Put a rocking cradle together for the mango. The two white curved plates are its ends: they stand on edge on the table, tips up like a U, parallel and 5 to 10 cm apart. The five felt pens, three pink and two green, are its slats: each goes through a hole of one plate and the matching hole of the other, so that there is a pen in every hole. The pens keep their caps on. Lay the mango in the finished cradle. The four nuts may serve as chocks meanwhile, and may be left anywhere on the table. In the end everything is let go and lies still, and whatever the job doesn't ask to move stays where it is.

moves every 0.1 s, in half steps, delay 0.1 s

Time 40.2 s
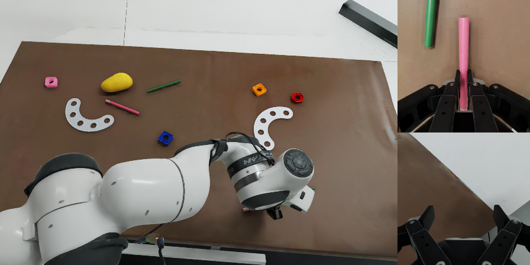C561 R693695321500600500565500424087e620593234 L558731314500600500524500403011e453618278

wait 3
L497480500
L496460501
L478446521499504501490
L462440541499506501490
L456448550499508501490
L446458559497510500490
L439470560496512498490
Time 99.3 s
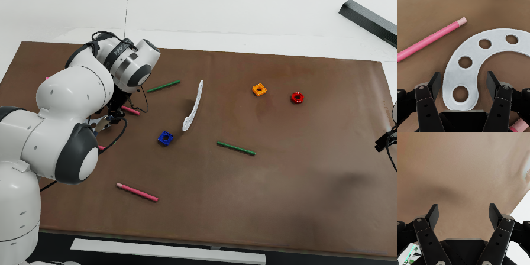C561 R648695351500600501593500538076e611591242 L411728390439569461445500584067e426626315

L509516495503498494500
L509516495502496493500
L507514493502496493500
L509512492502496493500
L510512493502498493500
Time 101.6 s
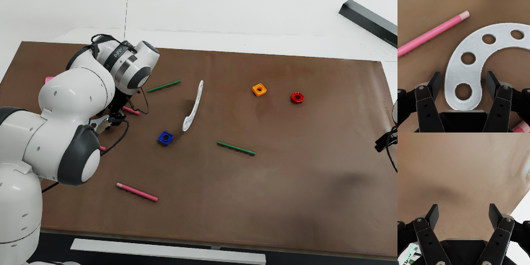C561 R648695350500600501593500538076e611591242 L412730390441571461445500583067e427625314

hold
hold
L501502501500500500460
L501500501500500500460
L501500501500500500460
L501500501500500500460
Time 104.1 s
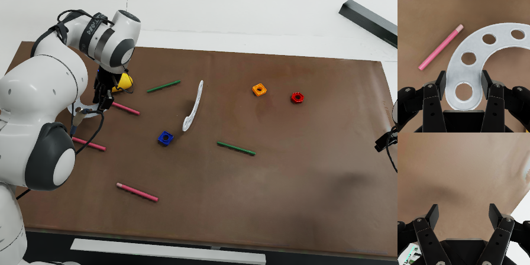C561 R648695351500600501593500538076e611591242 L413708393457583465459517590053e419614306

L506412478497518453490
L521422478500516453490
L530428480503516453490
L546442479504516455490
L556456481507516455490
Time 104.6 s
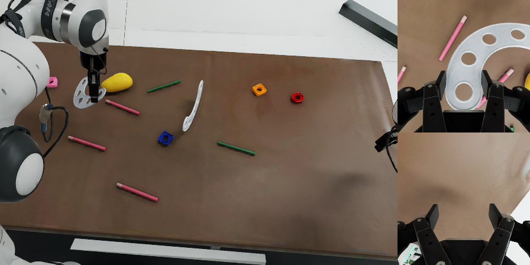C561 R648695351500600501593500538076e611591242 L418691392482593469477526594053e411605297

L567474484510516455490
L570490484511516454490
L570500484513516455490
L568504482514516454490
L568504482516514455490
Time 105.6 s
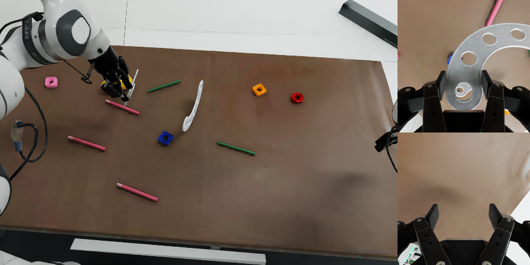C561 R648695351500600501593500538076e611591242 L448686390534593486511511599053e406598284

L573500481525514460490
L574502483527514461490
L574514483529514464490
L577524483531514466490
L561548484532514467490
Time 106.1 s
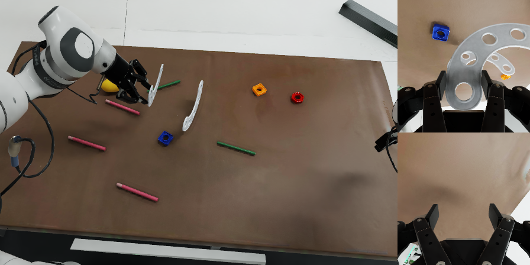C561 R648695351500600501593500538076e611591242 L465687389557582496522489597053e406597279

L549568485534516469490
L523556487525510480490
L506566495523510484490
L501566501523510484490
L501566507523510484490
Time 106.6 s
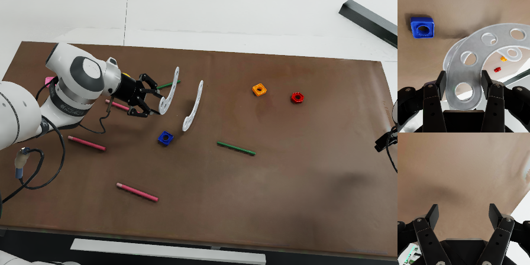C561 R648695351500600501593500538076e611591242 L473697386571570505526467591052e406597279

L497570508517508486490
L497562511512504492490
L495552513510504493490
L497540514509502495490
L498532513506502495490
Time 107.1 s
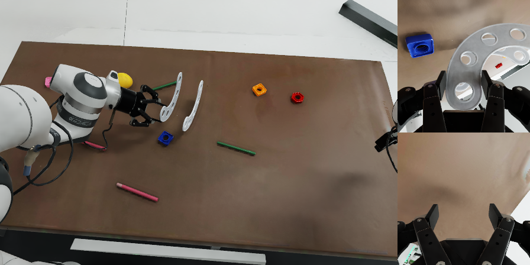C561 R648695351500600501593500538076e611591242 L473707386576564508528456586052e408598284

L497528511504502496490
L498522510
L498520510
L498518510
L498518510
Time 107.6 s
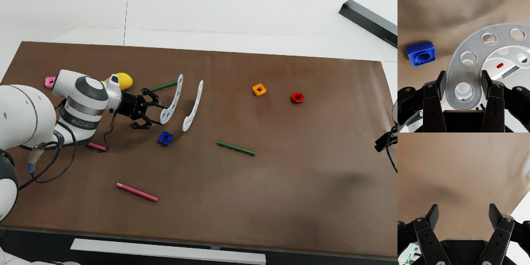C561 R648695351500600501593500538076e611591242 L473711386577563509529454584052e408599286

L498518510
L500518511
L500516511
L500514511
L498514513
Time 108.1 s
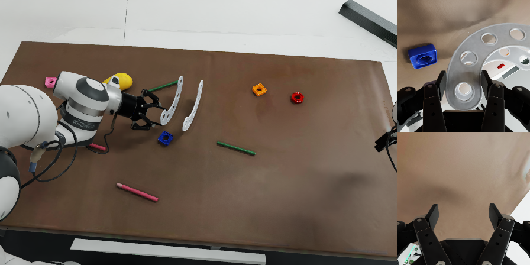C561 R648695351500600501593500538076e611591242 L473713386577563508529454584052e409600287

L498512513
L500510511
L500506511
L502504511
L502502511
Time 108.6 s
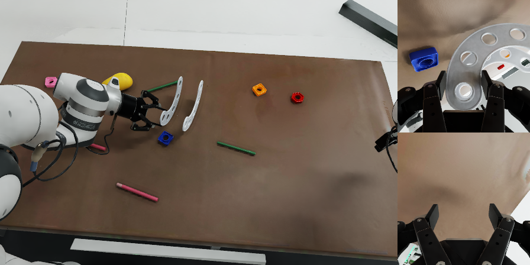C561 R648695351500600501593500538076e611591242 L473714386578563509528453584052e409600288

L502502511
L503500509
L503500506
hold
hold
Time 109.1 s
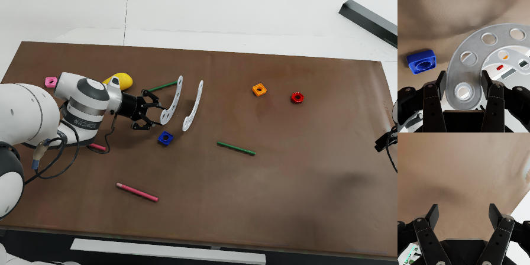C561 R648695351500600501593500538076e611591242 L473715387578562509528453584052e409601289

hold
hold
hold
L500498497500500500525
L500498497500500500525
L500498497500500500525
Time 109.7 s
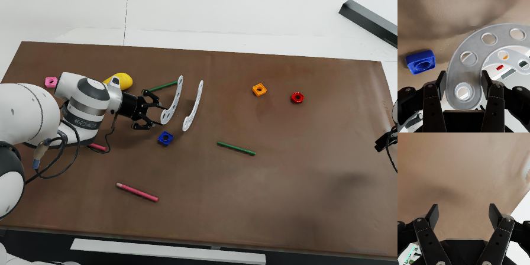C561 R648695351500600501593500538076e611591242 L473715387578562509528453584056e409601289

L499498499500500500518
L499498499500500500505
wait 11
L481494504
L463488510
L439486494498500504500
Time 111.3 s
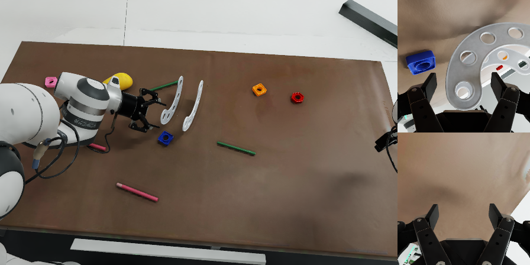C561 R648695351500600501593500538076e611591242 L473715388578562509528453584077e409601289

L422484472495500510500
L433486461494502511500
L443492430490500518500
L453496407484500524500
L458502391482498528500
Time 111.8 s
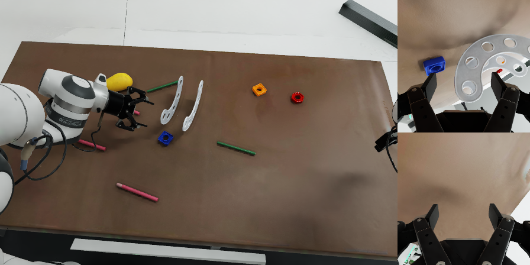C561 R648695351500600501593500538076e611591242 L461713386575566509529455585077e406599285

L458502385483496532460
L461504383485496533460
L464506383486496535460
L465506384488494536474
L464506386489494535490
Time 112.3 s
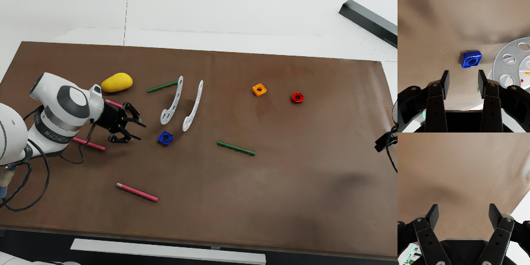C561 R648695351500600501593500538076e611591242 L455714369563578501535470589040e403595271

L464504388489494535500
L461504388490494534500
L461504391492494535500
L458504394493494534500
L458506397493492534500
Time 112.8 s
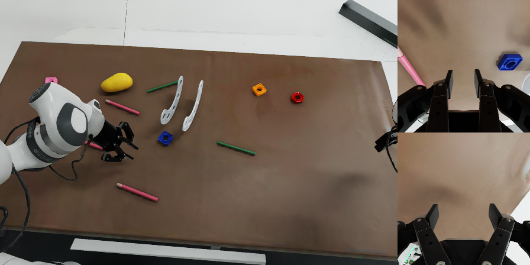C561 R648695351500600501593500538076e611591242 L450716350546588495538486591033e400593256

L459506407496492531500
L460504417496494528500
L463502428498494524500
L468500445498496518500
L472506458500496514500
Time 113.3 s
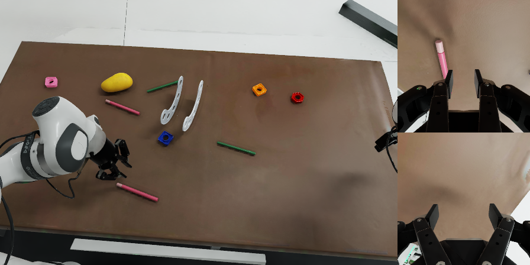C561 R648695351500600501593500538076e611591242 L445718335533594491537496593033e398593243

L474510467501496513500
L477514472501496513500
L478512477501498513500
L479512481502498511500
L481510485504498510500
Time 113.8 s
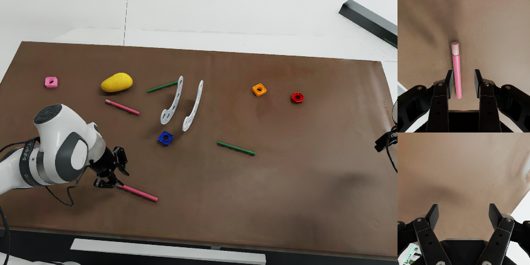C561 R648695351500600501593500538076e611591242 L444720330529595489536499593033e398594240

L479510487504496510500
L481508488504496510500
L482504492505498509500
L483500497505498509500
L484498498505498509500
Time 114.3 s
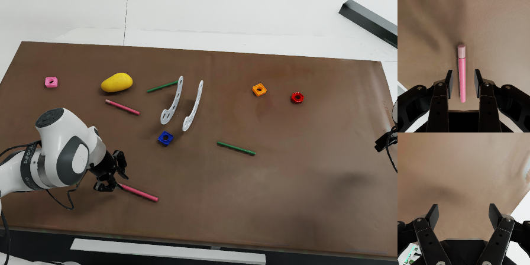C561 R648695351500600501593500538076e611591242 L443722328528595488536501593033e398594240

L486498500505498509500
L486496500505498509500
L487496498505498506500
L492496497
L494498497
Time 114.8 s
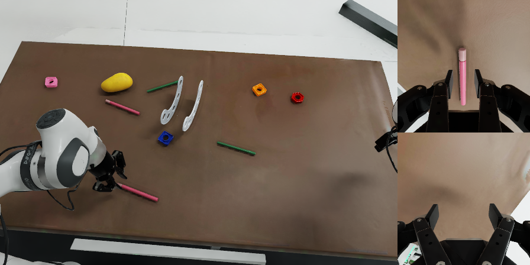C561 R648695351500600501593500538076e611591242 L442722328525596490535501594033e398594239

hold
hold
hold
hold
hold
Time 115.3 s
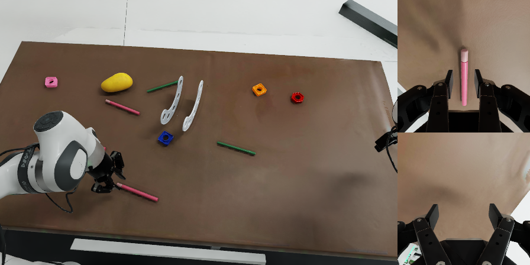C561 R648695351500600501593500538076e611591242 L441722328524597492535499594033e397595236

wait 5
L503512503
L503524503
L501534501
L503540500
L504540499
L510536499
L513532499497504497500
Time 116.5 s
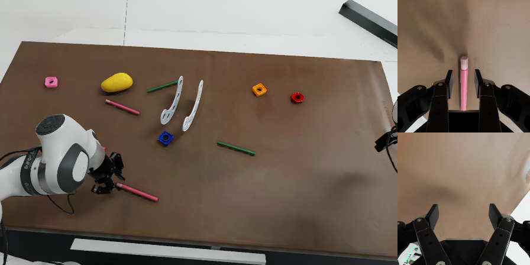C561 R648695351500600501593500538076e611591242 L439726328523597493533499594033e398594239

L514528498499504496500
L514524498499504496500
L514520498497504494500
L513518496497504494500
L514516498497504494500
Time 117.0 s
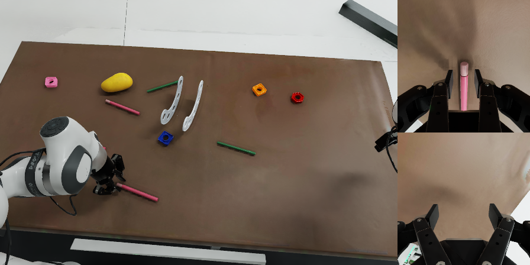C561 R648695351500600501593500538076e611591242 L439729328522597492534500594033e399594242

L514514498497502494500
L514514498499502493500
L514512498499502493500
L514512498499502493500
L516510496497502494500
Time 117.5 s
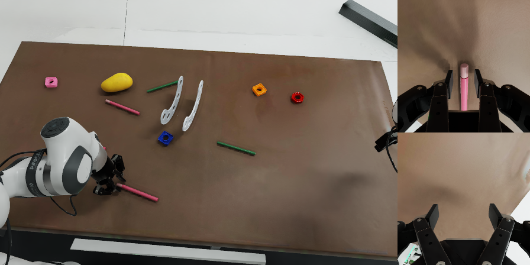C561 R648695351500600501593500538076e611591242 L439729328522597492535500594033e399593243

L511510498
L507508499
L504502502
L501498504
L501496504
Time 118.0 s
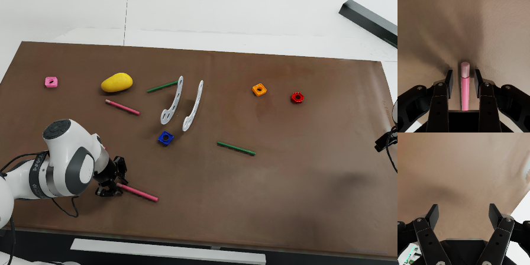C561 R648695351500600501593500538076e611591242 L441731328524597491535500594033e399593245

L501496504
L503496503
L503496503
L503496503
hold
hold
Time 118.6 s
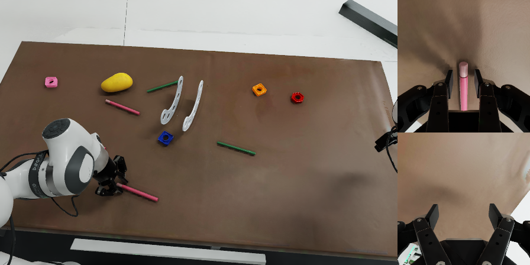C561 R648695351500600501593500538076e611591242 L441731328524597491535499594033e399593246

hold
hold
hold
L500500497499500499467
L500500497499500499467
L500500500500500500469
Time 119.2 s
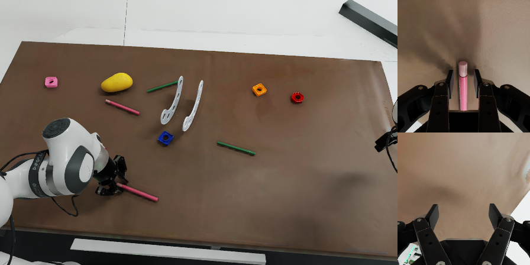C561 R648695351500600501593500538076e611591242 L441731328524597491535500594023e399593246

L501500499500500500485
L501500499500500500490
L500500500500500500490
L500500500500500500490
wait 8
L499480501
L500458503
R470502503501502499460 L491440520
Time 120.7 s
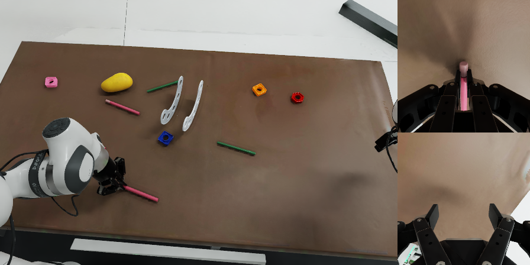C561 R648695351500600501593500538076e611591242 L442730328525596490536500593011e399593245

R440502507504504499460 L479426533503496500490
R413502510506506497460 L465418544503494503490
R419498507507506499475 L461434534504494504490
R416496504510508499492 L458436540504494507490
R415494503511510498500 L456436544504494507490
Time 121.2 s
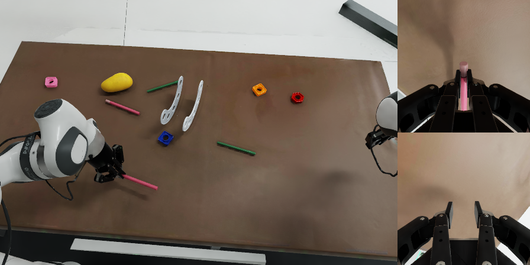C561 R638696353501600502593498536035e610591241 L441720335528595490535500594011e398593244

R407494500513512496500 L453430552504494507490
R422494499511510498500 L458442543504494507490
R421494497511510498500 L457448551503494509490
R422494499511510498500 L459456558500494508490
R411494501511512498500 L458458569500494508490
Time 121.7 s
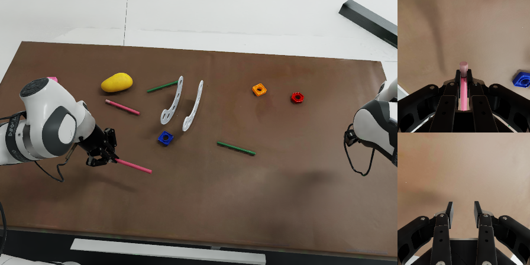C561 R622696355502600508595495531034e608591237 L437709344529595492533498594011e398593245

R428494499510510496500 L463470560498496510490
R424494500510510496500 L467486570497496508490
R422494502510510496500 L471498580497496508490
R414494502511512498500 L470504591497496508490
R431494499509508497500 L472506576497496508490
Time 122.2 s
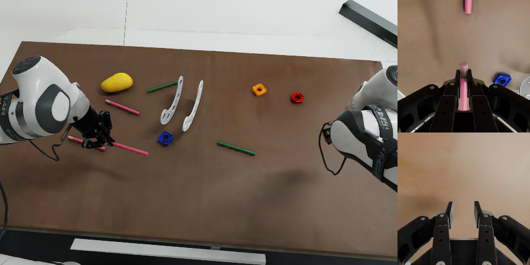C561 R607696356504599513597493524034e607591235 L434704357529595493531497595011e399593252

R429494501509508497500 L476516577497498508490
R425494502510510496500 L479522580497498508490
R414494504511512498500 L482528589497498508490
R431496502510510496500 L482524574500500508490
R429496503510510496500 L483526579500500508490
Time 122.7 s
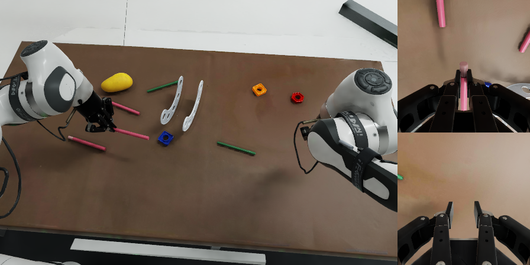C561 R592696357505598517598492518034e605591235 L432707371529595492528499596011e401594267

R426498506510510496500 L485528583501498507490
R415498509511510498500 L483530593501498507490
R430502508509508497500 L485524577503498506490
R428504510509510497500 L486526582503498506490
R423506515509510497500 L487528586
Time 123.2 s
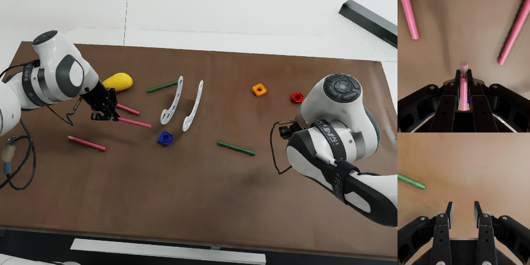C561 R577695358507597523599490512034e603591235 L432712384528596492527500596011e403597281

R412508520511512498500 L488528596
R426508520509508497500 L490522580501498504490
R420506523507508499500 L490526583
R416504527507510499500 L493528586
R403502531510512499500 L496528592500496503490
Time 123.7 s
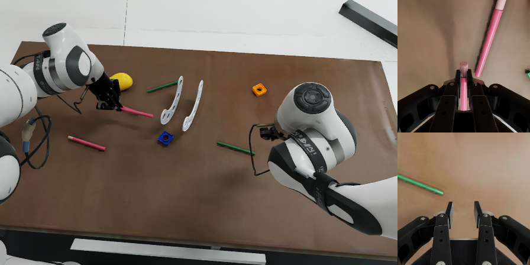C561 R564695358509596528599489506034e600591237 L432717398527596493526500597011e405603294

R417504529507510499500 L495520573
R414504528510508499500 L501522565
R413504530510510499500 L508522558
R401504529513510499500 L515522557
R417504526508508500500 L513514546
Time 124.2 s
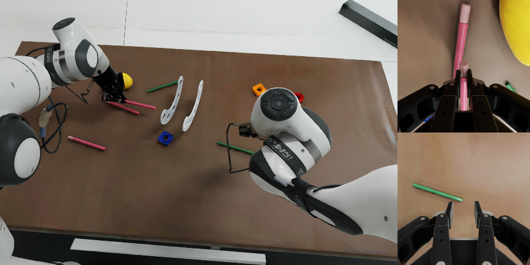C561 R550695360511593534599488500034e597591242 L432723410527596493526499597011e406610305

R411506525510508499500 L522512529
R409504528511510500500 L528510512499494501490
R399504529514512500500 L534508501499494501490
R414506526511510500500 L528502498
R413506524510510499500 L524498499
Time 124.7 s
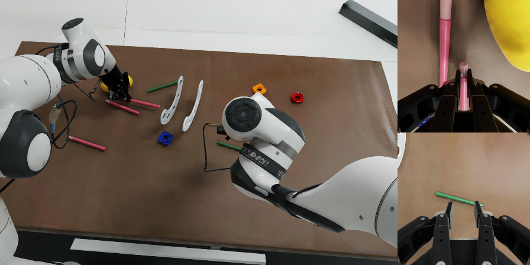C561 R534695362513590542599489494034e593592248 L436727413527596492525501597011e408614309

R411504525513510496500 L520496503
R402502527516512496500 L517496503
R417504523513510499500 L515496505
R413506524513510499500 L515494505
R411504528517512498500 L515494505503496500490
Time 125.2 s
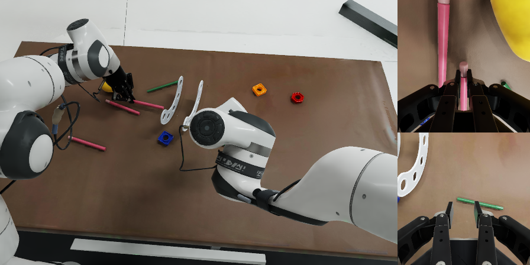C561 R520695363515586549599489488034e589593256 L439727412527596491525501597011e409614309

R401504529521512496500 L515494505
R416504524517510498500 L514494506
R411506525520510498500 L514494506503496500490
R410504530524512499500 L514494506503494500490
R400502531528514498500 L515494505504494502490
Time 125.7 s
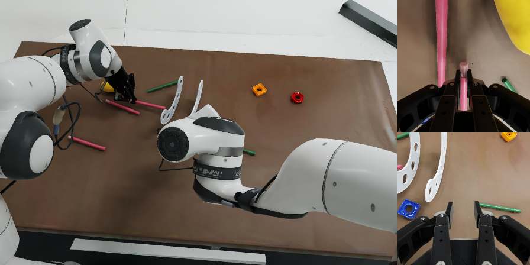C561 R505695365518579559598490483034e583596265 L441727412527596491526501596011e409614309

R416504527521512499500 L514494506504494502490
R411506528526510498500 L513496505504494502490
R408504531531510498500 L511496503
R407504532533510497500 L510496505
R400508531538512497500 L510496502
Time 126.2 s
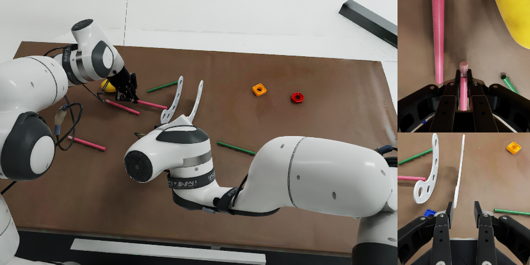C561 R491695367522567570597492477034e574602272 L443727412527596492526501597011e410614309

R396512535541512497500 L510496502
R411512534537510498500 L508496503
R421524536537510498500 L508496503
R432526539537510498500 L507496502
R441526539535510497500 L506496503
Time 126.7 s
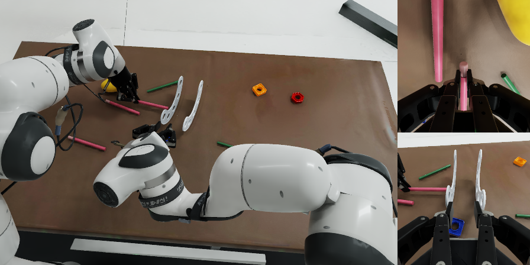C561 R476697368526550583596495473034e561612278 L444727412527596492526501597011e410614309

R454520532528508498500 L506496503
R469522529521506499500 L506496503
R484522529517506501500 L506496500
R492518529517506501500
R495516527514504500500 L497498494
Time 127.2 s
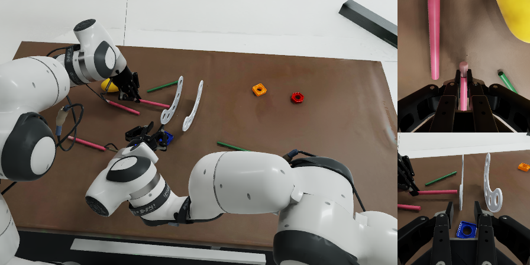C561 R470702371528539588595497470034e552620280 L445726413527596493524500597011e410614309

R494516522514504500500 L495500494
R494516520514504500500 L495498494
R492516518514504500500 L495498494
R492516518514504500500 L495496494
R491510517511504500500 L496494496
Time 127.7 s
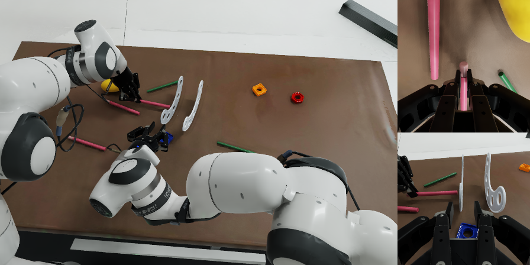C561 R471705373529536589595498470034e551622281 L445727413527596494523500597011e410614309

R491506517511504500500 L496494496
R491500517508504500500 L496494496
R492498515508504500500 L497496497
R492498515508504500500 L497498497
R494498514508504500500
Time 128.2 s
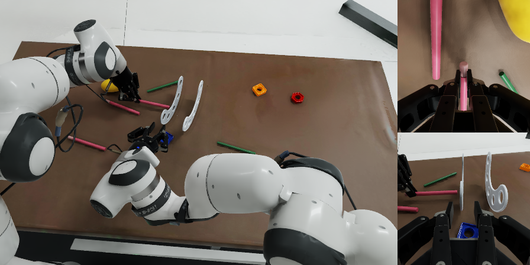C561 R470706373529534589595498470034e549624281 L445726413527596494524500597011e410614308

R491502511507502502500
R493504507
R496502504
hold
R501496501
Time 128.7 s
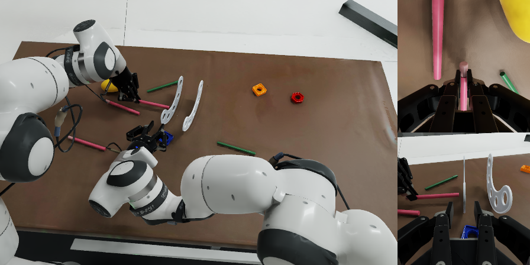C561 R469707375530531590595500468034e548626281 L445726412527596494524500597011e410613308

R503496500
R504498499
R504498499
R503498497
R503498497
R503498497
R503498497
R508502506500500500489
R511504514500500500489
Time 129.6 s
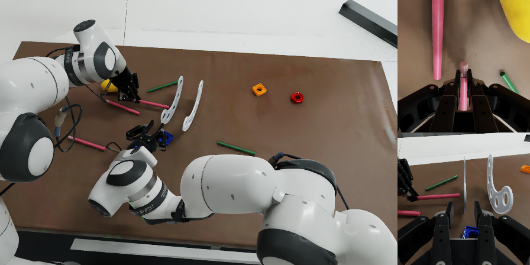C561 R469707375530531590595500468034e548626281 L445726412527596494524500597011e410613308

R509504513500500500490
R509508516
R507510516
R505512517
R504514519
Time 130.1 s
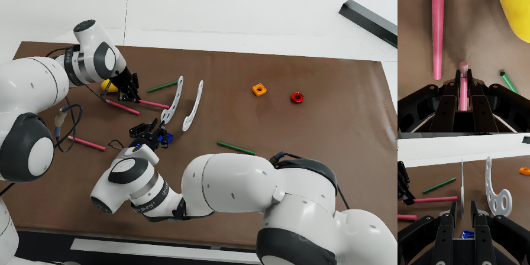C561 R471706377531530590594500467024e548626282 L445726412527596494524500597011e410613308

R504516519
R502518517
R501518516
R498518513
R498518510
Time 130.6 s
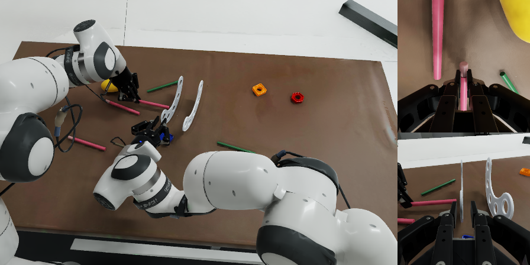C561 R472707380531530590594500467024e548626282 L445726412527596494524500597011e410613308

R497516508
R496516507
R496516507
R497516506
R497514506
R498510504
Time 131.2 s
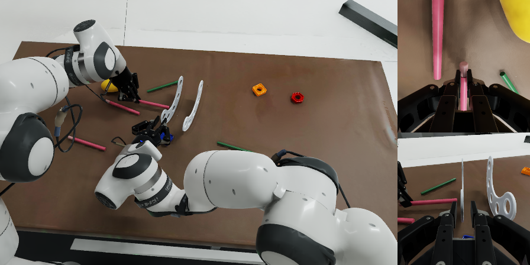C561 R472708381531531590595500468024e548627283 L445726412527596494524500597011e410613308

R499504501
hold
R497498497
R497498497
R497498497
R497498497
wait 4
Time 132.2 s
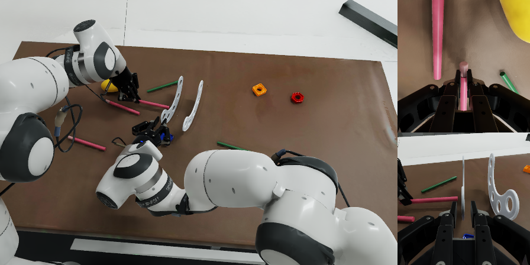C561 R472709381530531590595500468024e548627283 L445726412527596494524500597011e410613308

hold
R501498501500502500475
R501498501499502499475
R501498501499500499476
R503500500500500497492
R503502500500500497495
